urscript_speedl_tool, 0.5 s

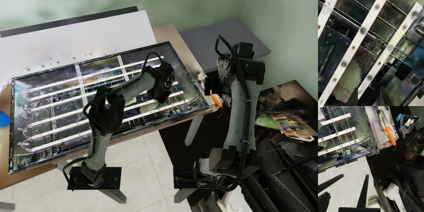R 246 584 448, 0 90 43, 100 -1 3, 92. L 29 797 544, 18 97 19, 78 -2 -62, 27. Camera 881, 2 85 53, 100 -2 0

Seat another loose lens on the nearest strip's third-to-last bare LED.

speedl(in_tool([0.000, 0.000, 0.000, 0.00, 0.00, 0.00]), a=5) # right
rq_move(0) # right
speedl(in_tool([0.012, 0.002, -0.082, 0.02, 0.44, -0.01]), a=5) # left
rq_move(176) # left
